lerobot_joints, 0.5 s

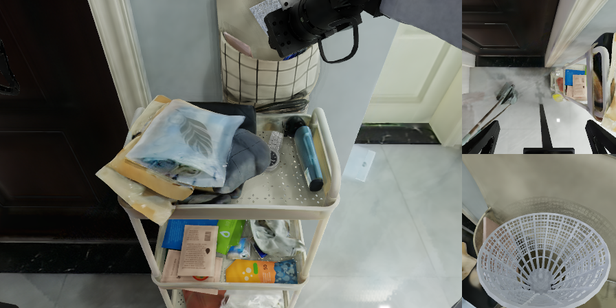R joints 26 100 100 -42 3 -9, 443 -83 198, 69 29 -66, 50 -86 15, 20. L joints 14 76 97 -85 7 11, 269 333 221, 46 -2 -89, 1 -100 2, 95. Camera -83 -7 470, 69 1 -73, 1 -100 0
{"right_j1.pos": 26.2, "right_j2.pos": 99.6, "right_j3.pos": 100.2, "right_j4.pos": -42.4, "right_j5.pos": 2.9, "right_j6.pos": -9.3, "right_grip.pos": 21, "left_j1.pos": 13.9, "left_j2.pos": 75.9, "left_j3.pos": 97.2, "left_j4.pos": -84.6, "left_j5.pos": 7.4, "left_j6.pos": 10.9, "left_grip.pos": 100}

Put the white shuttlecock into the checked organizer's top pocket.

{"right_j1.pos": 25.7, "right_j2.pos": 99.1, "right_j3.pos": 98.4, "right_j4.pos": -40.8, "right_j5.pos": 1.9, "right_j6.pos": -9.6, "right_grip.pos": 63, "left_j1.pos": 13.9, "left_j2.pos": 75.9, "left_j3.pos": 97.2, "left_j4.pos": -84.6, "left_j5.pos": 7.4, "left_j6.pos": 10.9, "left_grip.pos": 100}
